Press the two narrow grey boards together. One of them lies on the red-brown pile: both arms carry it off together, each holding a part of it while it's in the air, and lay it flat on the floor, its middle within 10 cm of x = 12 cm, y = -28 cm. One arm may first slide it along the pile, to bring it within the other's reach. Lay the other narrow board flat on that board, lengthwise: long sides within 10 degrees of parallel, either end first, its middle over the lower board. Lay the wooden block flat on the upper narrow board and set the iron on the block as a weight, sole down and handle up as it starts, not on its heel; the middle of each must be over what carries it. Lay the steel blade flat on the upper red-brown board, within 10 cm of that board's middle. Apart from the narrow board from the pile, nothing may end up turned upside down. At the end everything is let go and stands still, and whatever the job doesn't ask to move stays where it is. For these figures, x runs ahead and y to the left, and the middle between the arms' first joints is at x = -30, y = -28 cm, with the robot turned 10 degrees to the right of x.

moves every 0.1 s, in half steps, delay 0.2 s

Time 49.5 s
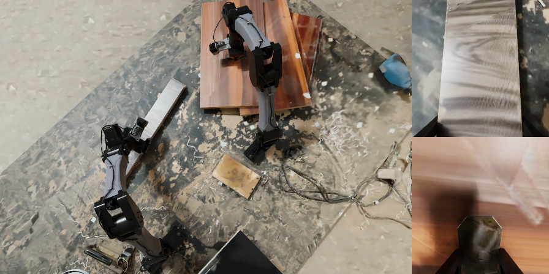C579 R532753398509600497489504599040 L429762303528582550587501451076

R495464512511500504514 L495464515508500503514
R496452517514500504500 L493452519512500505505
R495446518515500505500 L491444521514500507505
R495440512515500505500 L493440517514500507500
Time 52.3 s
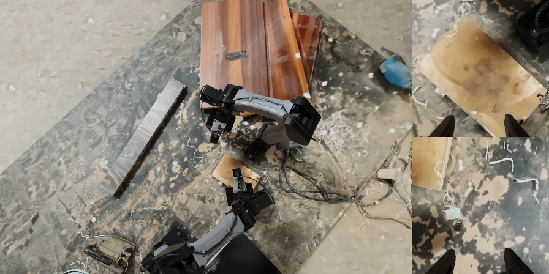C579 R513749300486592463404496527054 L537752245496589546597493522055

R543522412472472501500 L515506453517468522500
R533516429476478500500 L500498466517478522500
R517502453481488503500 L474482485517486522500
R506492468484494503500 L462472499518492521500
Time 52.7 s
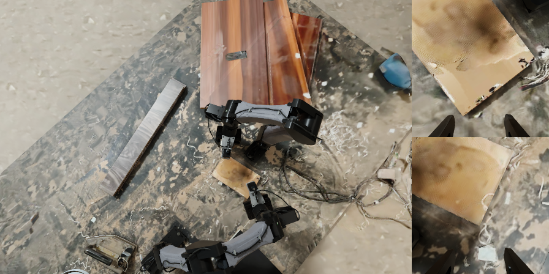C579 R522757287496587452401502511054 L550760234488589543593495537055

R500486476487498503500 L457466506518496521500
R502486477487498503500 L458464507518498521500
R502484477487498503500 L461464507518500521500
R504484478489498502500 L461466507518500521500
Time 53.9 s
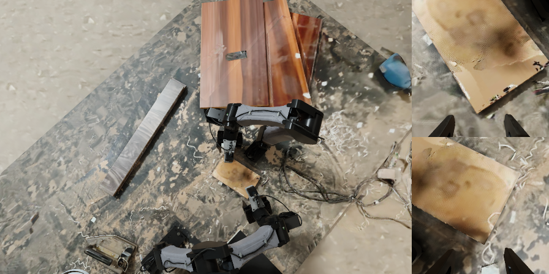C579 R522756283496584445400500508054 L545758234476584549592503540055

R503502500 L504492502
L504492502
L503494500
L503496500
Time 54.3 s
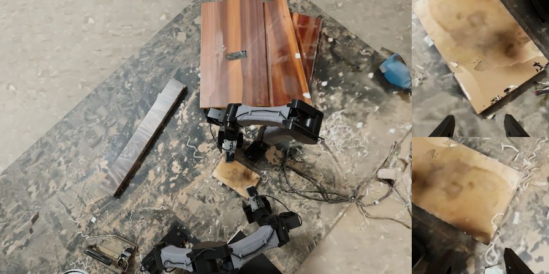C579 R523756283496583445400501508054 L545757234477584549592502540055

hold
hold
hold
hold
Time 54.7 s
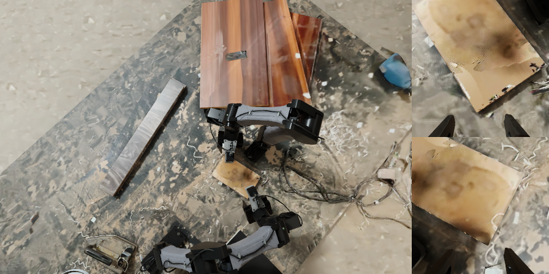C579 R523756282497583445400501508054 L545756234477584549592501540055

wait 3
R498510501 L504512499
R498518501 L506522500
R497532503 L507536502
R490544504 L507552502
R486552505 L507570502
R481554506502500506500 L501588502
R478546506504502507500 L494598500498500507500
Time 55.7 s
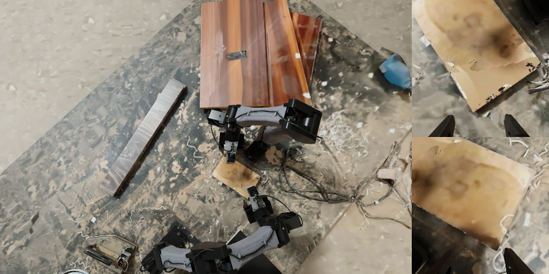C579 R526761282499583444400505508054 L547757235480584550592498540055

R476538505505502509500 L493602498498500507500
R480528504504500507500 L492588499498500507500
R480520504504502507500 L493572501
R484516503504502505500 L493550504
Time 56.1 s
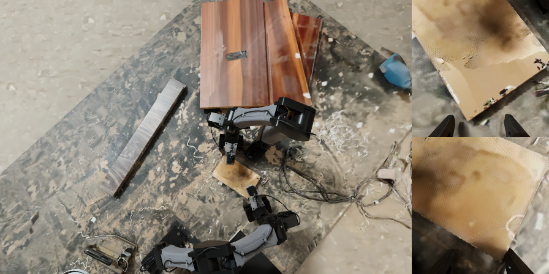C579 R525766281499583444400503507054 L547765235480584550592498540055

R487514501505502503500 L490540506498500507500
R490512495 L484534512497500508500
R495510491 L482528519497500508500
R502510487504504499500 L480528526498500510500
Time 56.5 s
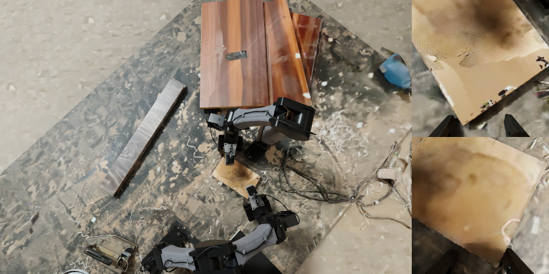C579 R524766280498582443400502506054 L548765235481584550592497540055

R508510485502504496500 L477526528501500510500
R520508483499504490500 L473524526503500513500
R531508481495502486500 L465522530506498516500
R547506478492500478500 L455520537509496519500
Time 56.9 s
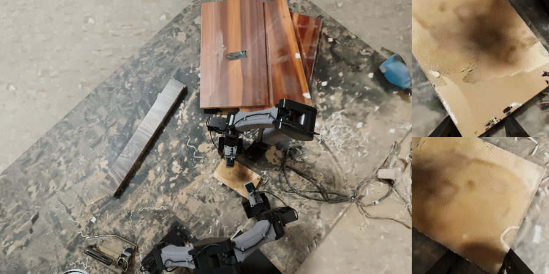C579 R524766278497583444400501507054 L547766238480584550592499540055

R561502473485500471500 L443516544511494525500
R570500468482500468500 L438510551514494525500
R578496464478498463500 L432504556517492528500
R578490461477500462500 L433492561519492528500
R576484460476500463500 L435478565522492526500
R574476457474500464500 L437462568524492524500
R570466458473500466500 L440446571527492522500
R567452458473500466500 L441428573527492522500
R564438458474500467500 L440414571528492520500
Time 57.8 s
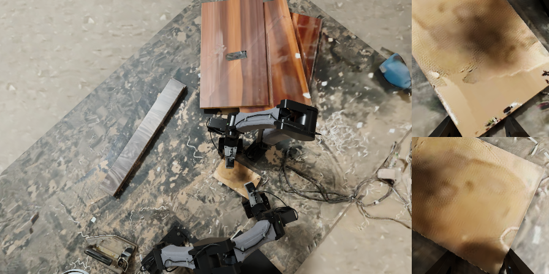C579 R524766278497583445400501507054 L547765238480584550592499540055

R561428457472500468500 L438406572528490520500
R561424457472500468500 L437406571528490520500
R558430457472500468500 L437414571527490522500
R558434457472500468500 L436422569527490522500
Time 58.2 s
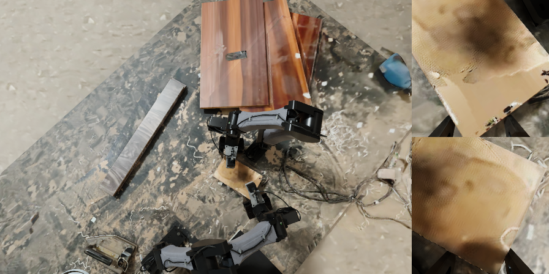C579 R525760278497583445400501507055 L547758238481584550592498540055

R557450459472500468500 L436438569528490523500
R555460457472500468500 L436450569528490523500
R555468457472500471500 L436458569527490525500
R555468457472500471500 L436460569527490525500
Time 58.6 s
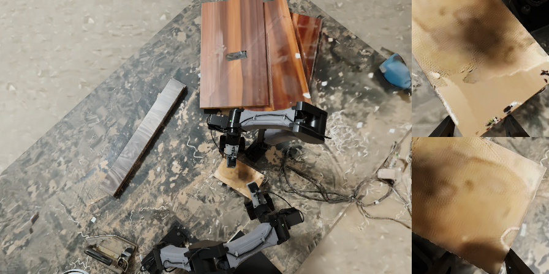C579 R525755278498583445400502507055 L547753238481584550592497540055

R555468457472500471500 L436462569528490523500
R555470457472500471500 L436464569528490523500
R555470457472500471500 L436464569528490523500
R554470458472500471500 L436464569528490523500
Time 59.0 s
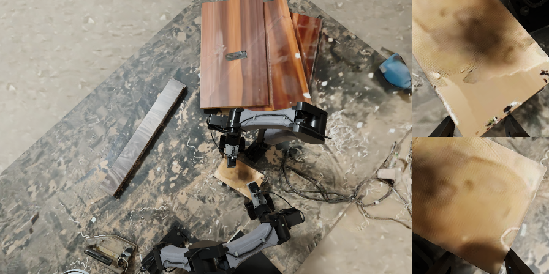C579 R525755278498583445400502507055 L547752238481584550592497540055

R542464463472504471500 L421460574528494523500
R529460469472508471500 L404458578530498522500
R510456478471514472500 L382454584530502519500
R500456484471518472500 L373454592531504518500
R488456489469522471500 L364454597534508515500
R476456491469526474500 L357456601536512514500
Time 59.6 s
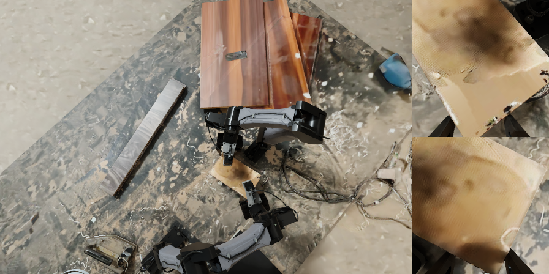C579 R519753281493584446401500513055 L539749240484584551594497534055

R462460493468528475500 L348456611538514510500
R452462494467530478500 L347452617538514507500
R444466493466530479500 L348446627541516504500
R440468492464530481500 L349438634545518503500
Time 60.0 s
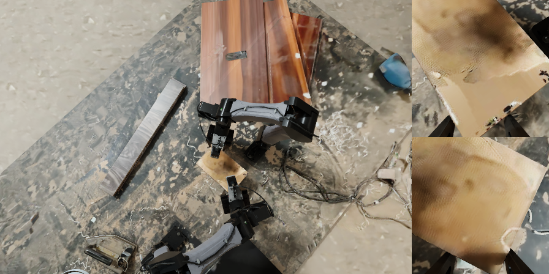C579 R506749289484584448404499529055 L520746245493583555598496520055

R436468487464530483500 L351426643552522502500
R433470481463530485500 L356412652558524503500
R431470475460528487500 L359402658563528506500
R427470471458524489500 L361392666569532509500
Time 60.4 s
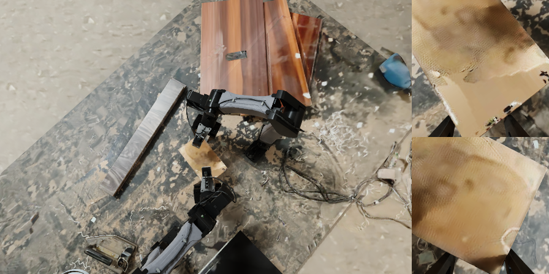C579 R490747299472584454411496546055 L495744253503584554600495502055

R426472464457522490500 L362392668571538512500
R422470459457518493500 L364390669573542516500
R420470453458516497500 L368394668574546518500
R413472451460512500500 L371398671572550519500
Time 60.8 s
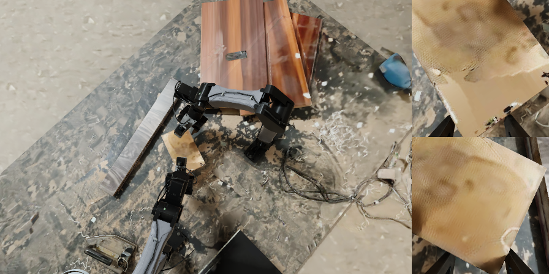C579 R475745307463584460422495563055 L470744261510584553599497486055

R403470452463512503500 L379400675568556517500
R390466456468510509500 L383394676568560517500
R386468451469508511500 L395398669567562513500
R385472444471504512500 L405410659562562510500
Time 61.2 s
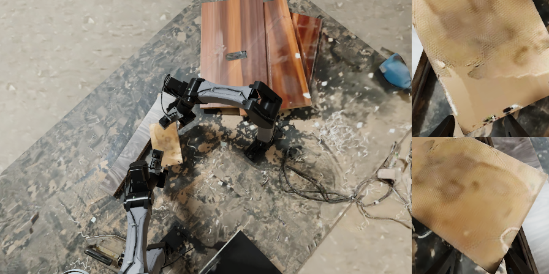C579 R462743314457583464434499575055 L446746269514586550596501471055

R391482436471498512500 L423426646558556505500
R396492432472494511500 L441440636555552502500
R407504424472488511500 L465454624553546497500
R415514420472484511500 L478464618550538494500
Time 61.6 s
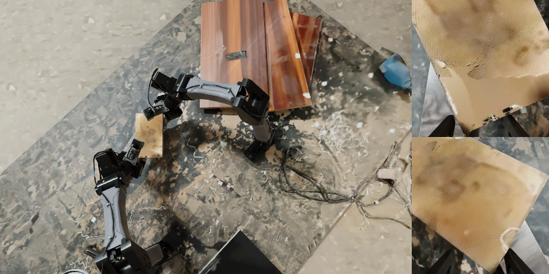C579 R449743319452582469445500584055 L426746278519586548590505456055

R429520416474478510500 L495472610549532489500
R434522415475476511500 L505476607549528489500
R442520412476474513500 L511476604550524488500
R447516411476474515500 L514478604550522488500
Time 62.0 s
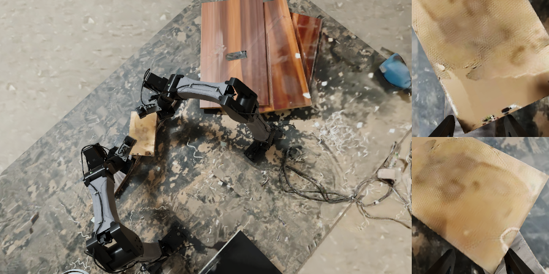C579 R443750321455584469449505586055 L419751280522587545586504449055

R451512413479474518500 L514476604552520489500
R449508414479476521500 L514474604553518491500
R450504416480476523500 L513472606554516492500
R456508413480476520500 L513474603552514492500
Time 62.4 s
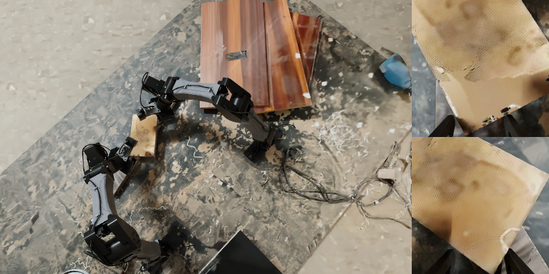C579 R443755320458585467449508586055 L420755280525587542585501447055

R462512411479476516500 L514478599550514491500
R468514408478476514500 L516480595549514492500
R468512408476476513500 L516478595547514490500
R470508407476474513500 L518478593547514490500
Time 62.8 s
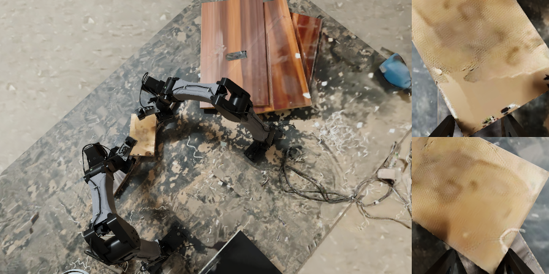C579 R442757321457584469449506586055 L419756281525587543585502447055

R470506407476474513500 L518476593547514490500
R470506407476474513500 L518476593547514490500
R470506407476474513500 L518476593547514490500
R470506407476474513500 L518476593547514490500
R470506407476474513500 L518476593547514490500
R470506407476474513500 L518476593547514490500
R473506417479478513500 L516478582542512493500
R477504428482480510500 L513482573537512494500
R481504442485484507500 L512486556529508493500
R487504458490488506500 L509490540520506496500
R490496474494492505500 L503490524514504498500
R494490490497496505500 L496488511508502501500
R497474503499496508500 L489476502508502501500
R502458514502498509500 L481462493508500503500
R508434525504498510500 L472438490510502505500
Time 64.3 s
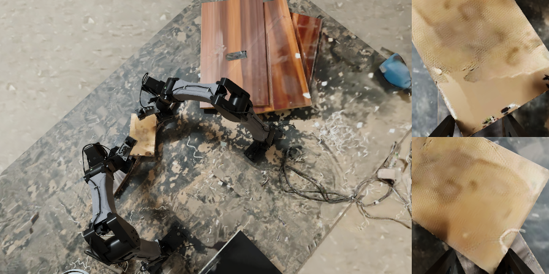C579 R442757321457585469449506586055 L419756281525587543585502447055

R508408533505498514500 L468420485511502504500
R511384540506502516538 L464412473510498502537
R513366545506506516538 L466416458506494500537
R527356543508518512519 L456426432503482497520
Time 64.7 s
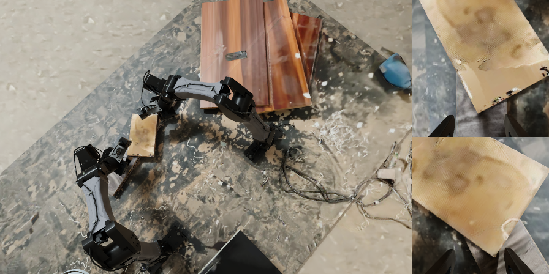C579 R446750322458585468449507586072 L413746278520586547586508449071

R543352540507526508500 L446434414502472496500
R571364542506544500500 L435448389500458494500
R587378551509562495500 L432462373499450493500
R608412560509578492500 L443482356496444490500
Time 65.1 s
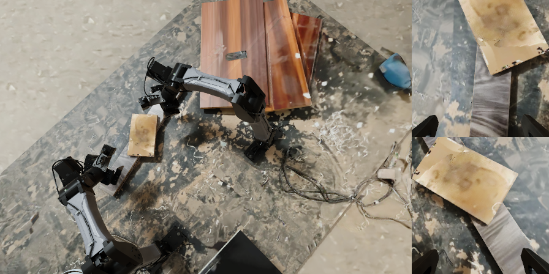C579 R453731326454585473456505590091 L402732265510585551592511463091

R623448562508588488500 L452494351497440487500
R623492565505588488500 L466502349497436487500
R613512569508584491500 L474502348499434487500
R590524567509570495500 L491508346499430487500
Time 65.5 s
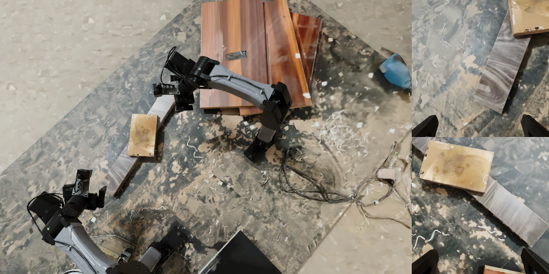C579 R474719330453588491491505599091 L391727240494586551599510495091

R566520567513556502500 L501510346499428487500
R524504558515538508500 L519518348501424486500
R495490552517524514500 L530520352502422487500
R475478548519514515500 L547528359505420488500
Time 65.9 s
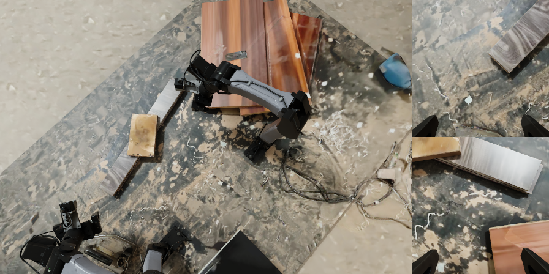C579 R491726334462592501519507598091 L389726212476587543593508535091

R474478544519512515500 L556530366505418488500
R476476542517510514500 L563536387508422488500
R477478541517510514500 L566540402508426488500
R478478535515508514500 L559544427508438488500
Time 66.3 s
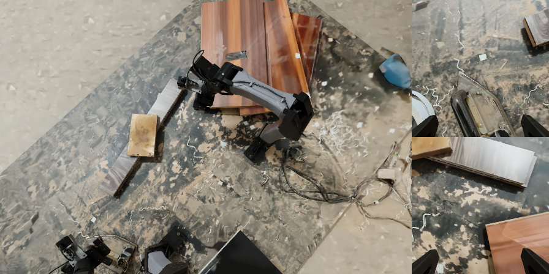C579 R491726335461592504522506597091 L397727187461587529568507573091

R482480529511504512500 L551542445509448489500
R485486519508502509500 L529532472509468492500
R488490511505500506500 L512524489508484493500
R491494505 L500518503509494495500
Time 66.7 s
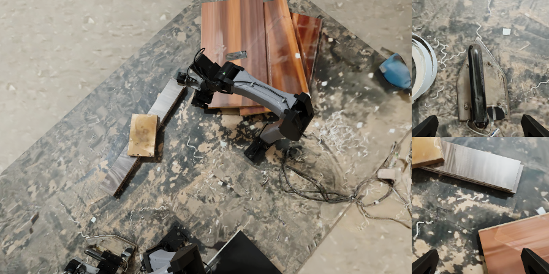C579 R489724339457590509525502597091 L407732176456588517543504590091

R496496501 L498518504507498496500
L497518505507498496500
L498518507507498496500
L497514505506500498500
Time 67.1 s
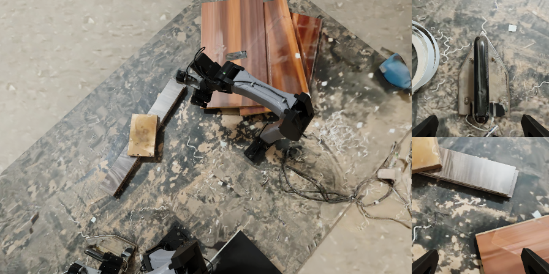C579 R488724340456589511525501597091 L408732176457589517541503591091

L493506504
L491500502
L490498504
L491496502
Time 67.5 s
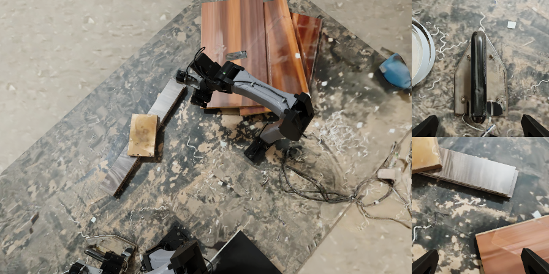C579 R488724340456589511525501597091 L408734176459589517540501591091

L491496502
L494496502
L497498503
hold
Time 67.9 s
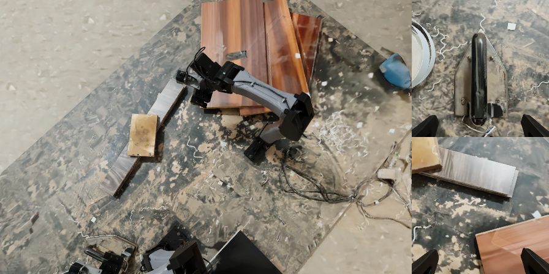C579 R488724340456589511525501597091 L407733176458589518541501591091

hold
hold
hold
L494512502500500500473
L486522505500500500473
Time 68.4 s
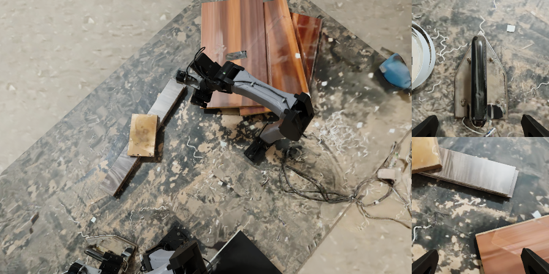C579 R488724340456589511525501597091 L407733176457589518541501591091

L478534508500500500485
L471540509
L468542506
L467542502495496504500
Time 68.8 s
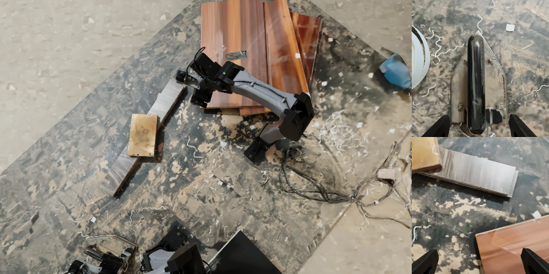C579 R488724340456589511525501597091 L405739178459589521542498591065

L469532495494494505500
L472524492493494504500
L478512487491494505460
L484508488491496502460
